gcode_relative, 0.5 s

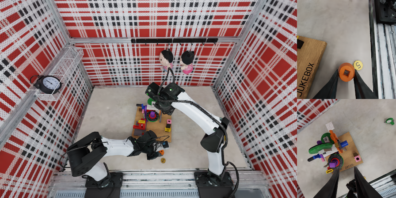R 320 -45 263, 44 -14 -89, -52 -85 -12, 36. L 140 -14 48, 5 -66 -75, -100 -9 2, 36. Camera -126 56 880, 64 0 -77, -1 -100 0

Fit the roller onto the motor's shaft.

T1 G91 G1 X-2.0 Y-1.5 Z-0.1 A-0.1 B0.1 C0.0 S36.7
T2 G91 G1 X-0.3 Y-0.4 Z1.6 A0.0 B0.0 C0.0 S0.0
